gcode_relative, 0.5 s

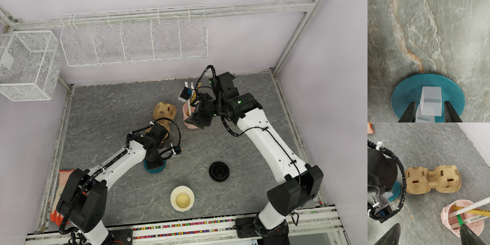R 403 -59 250, 29 66 -69, 92 -39 1, 69. L 292 94 35, 2 -8 -100, -99 -16 0, 33. Camera 54 -17 895, 43 -2 -90, -9 -100 -2

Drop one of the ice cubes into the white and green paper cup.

T1 G91 G1 X0.0 Y0.0 Z0.0 A0.0 B0.0 C0.0 S70.6
T2 G91 G1 X0.6 Y0.2 Z-0.4 A0.1 B0.0 C0.1 S14.6
